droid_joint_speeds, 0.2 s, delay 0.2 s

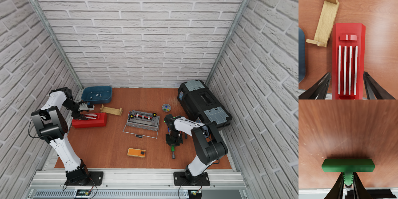R joints 22 93 47 -54 -3 21, 189 -220 20, -19 -2 -98, 0 -100 2, 19. L joints 20 118 98 -74 21 105, 378 382 103, 7 -36 -93, -100 -9 -4, 62. Camera -123 -59 886, 64 0 -77, 0 -100 1

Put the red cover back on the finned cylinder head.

[0.00, 0.00, 0.00, 0.00, 0.00, 0.00, 1.00, 0.00, 0.06, -0.02, 0.02, 0.00, 0.00, 0.30]
